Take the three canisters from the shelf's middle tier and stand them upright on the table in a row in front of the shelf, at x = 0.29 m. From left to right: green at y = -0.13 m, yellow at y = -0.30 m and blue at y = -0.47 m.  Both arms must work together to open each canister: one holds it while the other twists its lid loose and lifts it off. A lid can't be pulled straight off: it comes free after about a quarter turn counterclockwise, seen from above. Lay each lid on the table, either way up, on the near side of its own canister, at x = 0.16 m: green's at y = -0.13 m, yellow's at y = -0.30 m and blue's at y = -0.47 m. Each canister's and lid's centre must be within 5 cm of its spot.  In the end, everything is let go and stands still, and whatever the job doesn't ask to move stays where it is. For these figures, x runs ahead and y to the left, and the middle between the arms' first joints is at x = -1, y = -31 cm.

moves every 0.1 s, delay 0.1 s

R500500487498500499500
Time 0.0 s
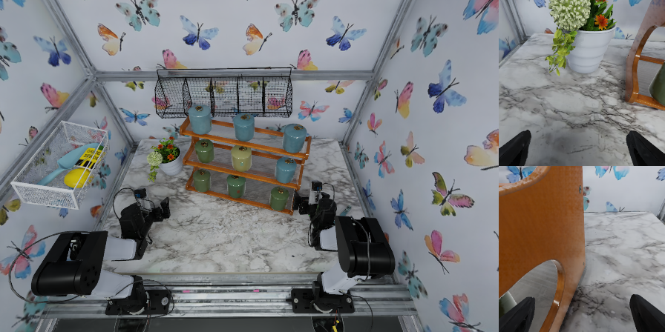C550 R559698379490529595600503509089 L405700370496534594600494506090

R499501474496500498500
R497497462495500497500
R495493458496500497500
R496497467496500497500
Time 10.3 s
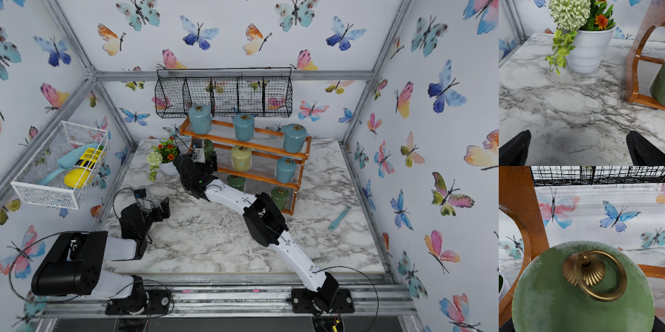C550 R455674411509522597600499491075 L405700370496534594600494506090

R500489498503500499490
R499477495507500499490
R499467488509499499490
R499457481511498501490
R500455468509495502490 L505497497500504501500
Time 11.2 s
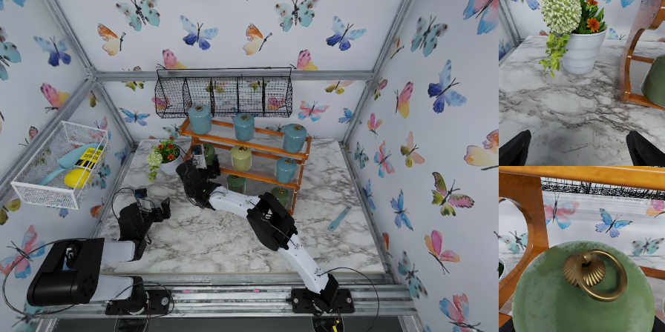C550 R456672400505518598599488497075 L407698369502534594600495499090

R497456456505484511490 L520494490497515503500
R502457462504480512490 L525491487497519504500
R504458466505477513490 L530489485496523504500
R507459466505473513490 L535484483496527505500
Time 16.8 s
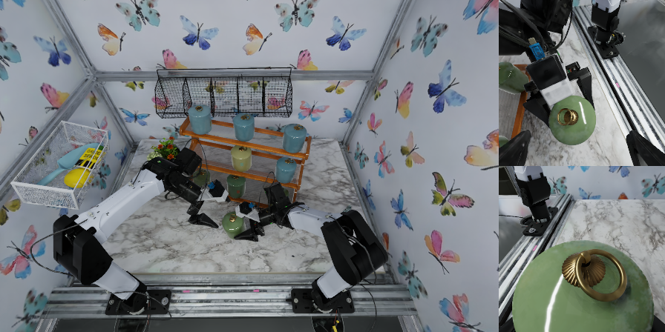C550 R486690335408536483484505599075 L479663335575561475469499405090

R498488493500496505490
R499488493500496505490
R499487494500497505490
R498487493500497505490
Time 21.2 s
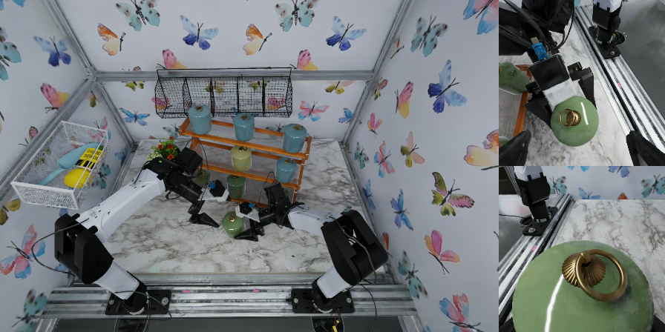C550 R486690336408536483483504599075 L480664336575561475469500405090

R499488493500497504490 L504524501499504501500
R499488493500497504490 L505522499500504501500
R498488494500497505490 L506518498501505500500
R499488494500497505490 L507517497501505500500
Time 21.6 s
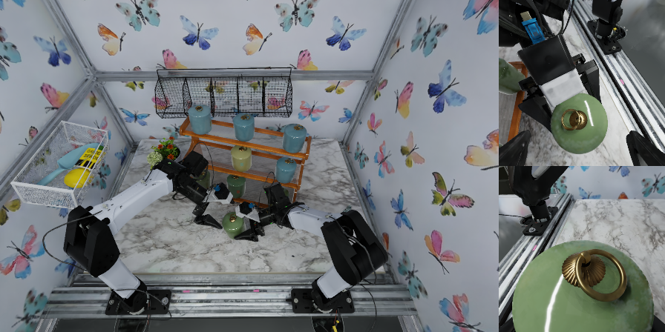C550 R486690335408536483483505599075 L482671338574562472466499406090

R499488494501497505490 L506517496500505501500
R498488494500497505490 L505514495499504501500
R498488493500497505490 L506512494499504501500
R498488493500497505490 L504511495499504501500
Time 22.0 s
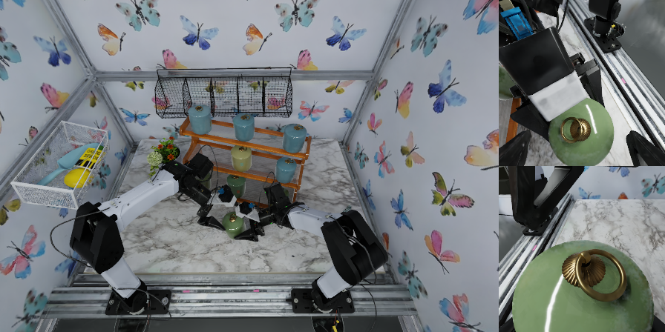C550 R486690335408536483483504599075 L485674337572562470462500408090

R499488494500497504490 L505509495500504500500
R499488493500497504490 L505507495500504500500
R499489493500497504490 L505505495500504500500
R499488493500497504490 L503504496
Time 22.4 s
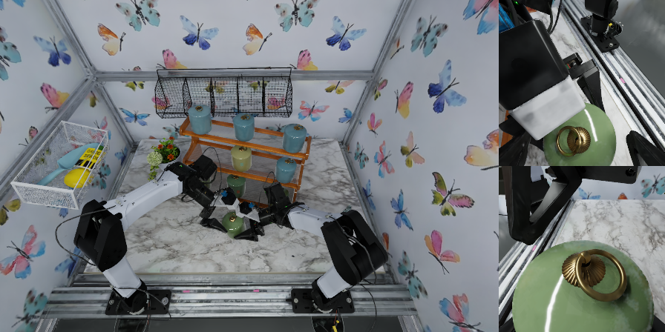C550 R486690336408536483484504599075 L487676336571562467458499409090

R499488494500497504490 L502503498
R499488494500497504490
R499488493500497504490
R499488493500497504490
R499488493500497504490
R499488494500497504490
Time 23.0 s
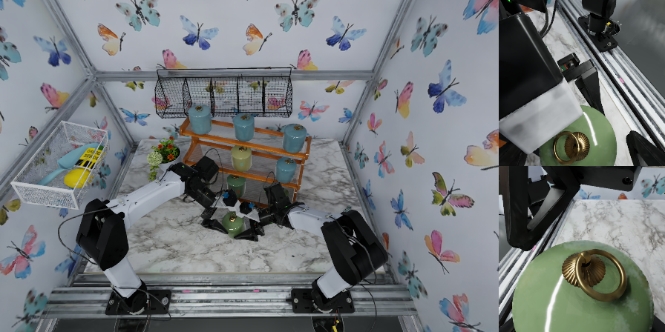C550 R486690336408536483484504599075 L487677335570562466457499410090

R499488494500497504490
R499489494500497504490
R499489494500497504490
R499489494500497504490
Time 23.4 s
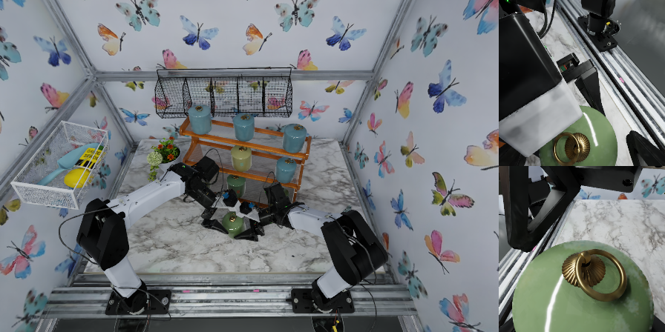C550 R486690336408536483484504599075 L487677335570562466457499410090

R499489494500497504490
R499489494500497504490
R500490495500497504490
R500493496500498503490
R500497497
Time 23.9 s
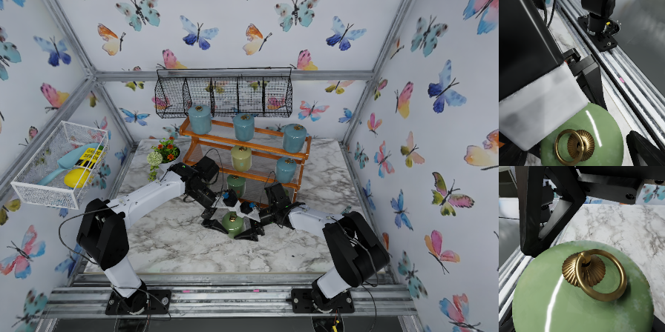C550 R486688335408533481482504598075 L487677335570562466457499410090

R500498498
R500498499
R500498499
R500498499
R500498499
R500498499
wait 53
L499495498
L499491497
L499491497
R500500500500499501490 L499488496
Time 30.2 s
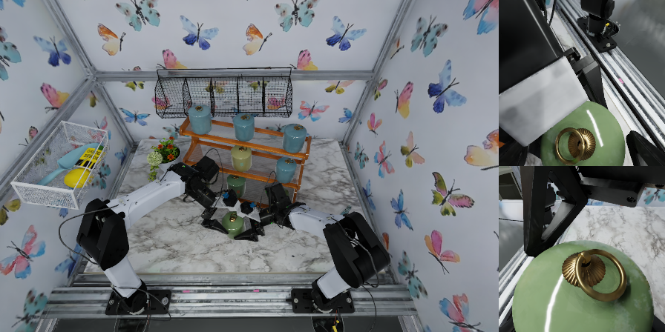C550 R486687334407532481481504598075 L487677335570562465457499410090

R500500499 L500486494
R499500499500498502490 L500483494
L500483494
R499502500500497503490 L500485494
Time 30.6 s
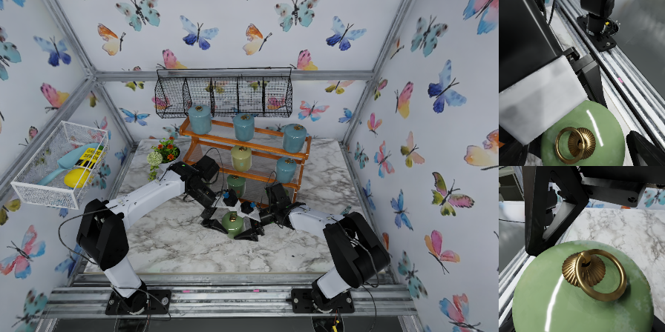C550 R486686334407530480479502598075 L487675335569563466457499410090

R500503501499497503490 L501488494
R499504501499496503490 L502491495
R499505500499496503490 L502494496
R498506501499497502490 L502495496
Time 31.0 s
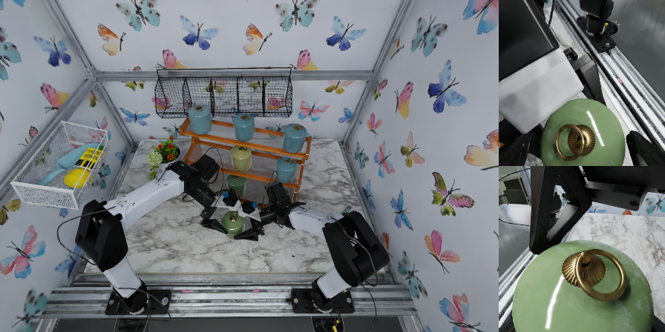C550 R486685333406526477476501597075 L487675335569564466457499410090

R499506502 L502494496
R499506503 L502494496
R499506503 L502494496
R499506503 L502494496
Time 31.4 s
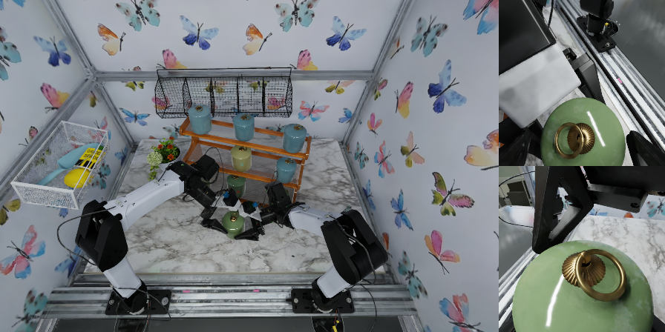C550 R486685333406525476475501597075 L487675335569564466457499410090

R499506503 L502494496
R498506502 L502495496
R498507503 L501495497
R498507503 L501496497
R499508503 L501496497
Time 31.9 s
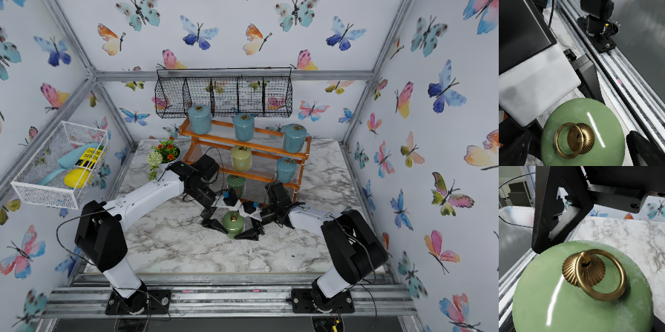C550 R486685333406524476475500597075 L487674335570563466457499410090

R499508503 L501497497
R499508503 L501497497
R499508503 L501497497
R499508503 L501497497
R499508503498500498490 L501497497
R499507503498501497490 L500497498
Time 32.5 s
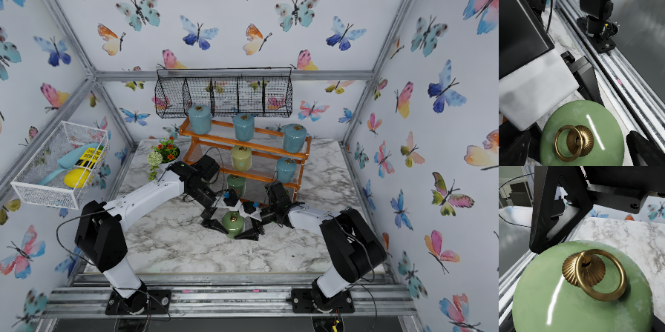C550 R485685334406523475474499596075 L488674334569563466457499410090

R500507501497501497490 L500496499
R501507500497502496490 L500495500
R501507500496502496490 L500495500
R501508500496502496490 L500495500
R501508500497502496490 L500496500
R501507500497502496490 L500495500
R501507500497502496490 L500495500
R501507500497502496490 L500496500
R501508500496502496490 L500496500
R501508500496502496490 L500496500
R501507500497502496490 L500495500
R501507500497502496490 L500495500
R501507500496502496490 L500496500
R501507500497502496490 L500496500
R501507500497502496490 L500496500
R501507500496502496490 L500496500
R501507500496502496490 L500496500
R501507500497502496490 L500496500
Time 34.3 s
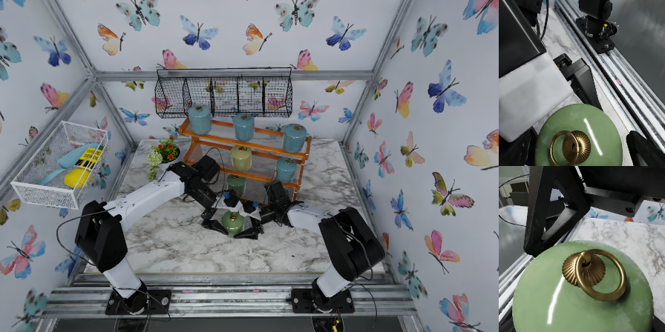C550 R485685334406523475473498596075 L488674334570563465456499410090

R501507500497502496490 L500496500
R501507500497502496490 L500497500
R501507500496502496490 L499497500
R501507500497502496490 L499498500
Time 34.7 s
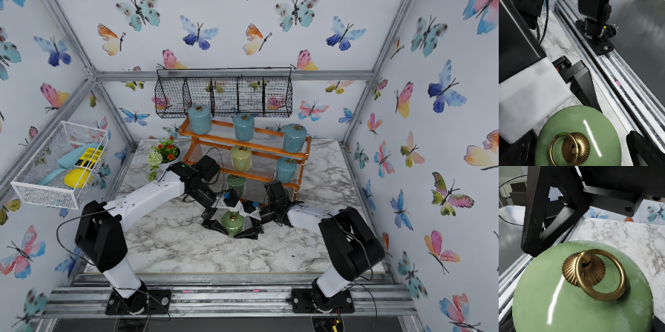C550 R485685334406523475473498596075 L488674333570562465456499410090

R501507500497502496490 L499498500
R501507500497502497490 L500498499
R501507500497502496490 L500498500
R501507500497501497490 L499498500
R501507500497501497490 L499498500
R501507500497502496490 L499498500
R501507500497502496490 L500498500
R501507499497502496490 L500498500
R501507500497502496490 L500498500
R501507500497502497490 L499498500
R501507500497502496490 L499498500
R501507499497502497490 L499498500
R501507500497502497490 L500498499
R501507500497502497490 L500496499
R501507499497501496490 L500494499
R501507499497502496490 L499492499
R501507499496502496490 L499490499
R501507499497502497490 L500491500
R501507499497502497490 L500492500
R501507499497502497490 L500494500
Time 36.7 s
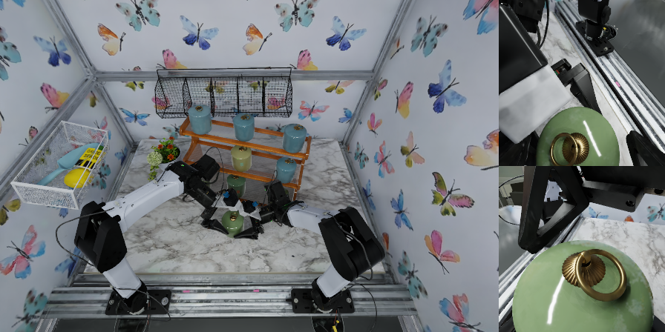C550 R485685334406523475473498596075 L488673333570562465456499410090

R501508499497502496490 L500495501
R502508499496502496490 L500495501
R502508499496502496490 L500495501
R502508499496502496490 L500495501
R501508499496502496490 L500495501
R501508499496501496490 L500495500
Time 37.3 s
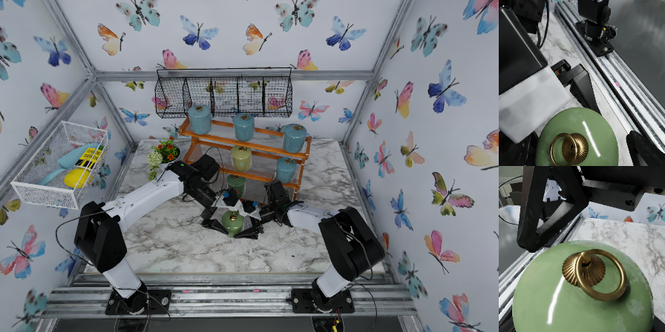C550 R485685334406523475473498596075 L488672333570562465456499410090

R501508499497501497490 L500496500
R501507499497502497490 L500496500
R501506500498502497490 L500497500
R501506500498502497490 L500497500
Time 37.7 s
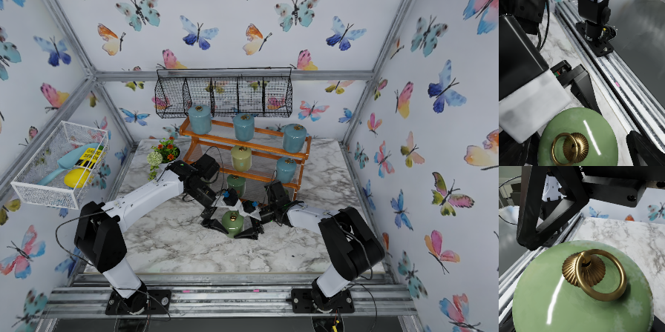C550 R485685334406523474473499596075 L488672333570562465456499410090

R501506500498501497490 L500497501
R501506500498501497490 L500497500
R501506500498502497490 L500497500
R501506501498502497490 L500497500
R501506501499502497490 L500497501
R501506501499502498490 L500497500
R501506501499502498490 L500497500
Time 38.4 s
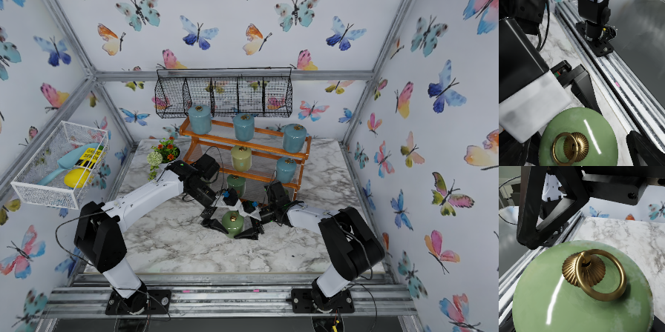C550 R485685334406524474473500596075 L488672333570562465456499410090

R501506501499502498490 L500498500
R501506500498502497490 L500498500
R501506500498502497490 L500498500
R501506500498501497490 L500498500
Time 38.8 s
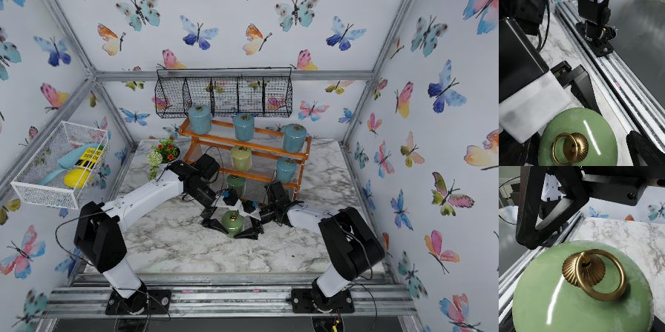C550 R485685334406524474473499596075 L488672333570562465456499410090

R501506500498501497490 L499498500500500500460
R501506500498501497490 L500498501500500500460
R501506500498501498490 L500498500500500500460
R501506500498501497490 L500498500500500500460
